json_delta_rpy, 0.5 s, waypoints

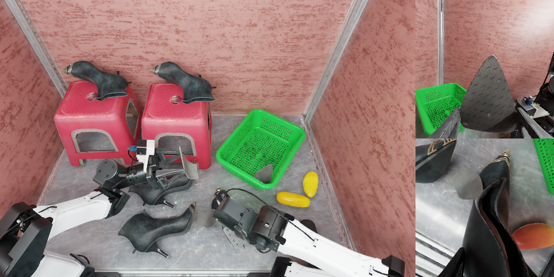R 140 -164 145, 39 12 -91, 56 -82 14, 48. L 264 5 304, 17 -96 21, -98 -15 14, 65. Camera -121 -69 891, 63 -1 -78, 0 -100 1

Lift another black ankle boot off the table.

{"right": {"position": {"x": 3.0, "y": 5.8, "z": 2.0}, "rotation": {"roll": 1.8, "pitch": -0.5, "yaw": 0.3}, "grip": 0.03}, "left": {"position": {"x": 0.0, "y": -0.1, "z": 0.9}, "rotation": {"roll": 0.0, "pitch": -0.1, "yaw": -0.1}, "grip": 0.63}}
